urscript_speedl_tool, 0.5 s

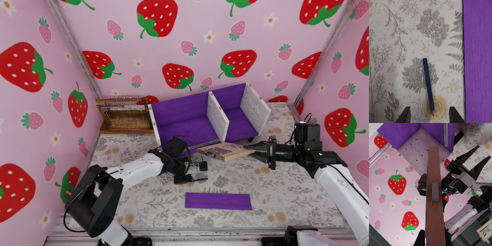R 202 575 352, -93 27 27, 1 73 -68, 15. L 10 770 349, 54 84 8, -1 10 -99, 40. Camera 836, -2 77 64, 100 3 0

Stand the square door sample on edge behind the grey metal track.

speedl(in_tool([0.005, 0.003, 0.000, 0.00, 0.01, 0.01]), a=5) # right
rq_move(255) # right
speedl(in_tool([0.059, -0.009, -0.106, 0.24, 0.50, 0.41]), a=5) # left
rq_move(119) # left
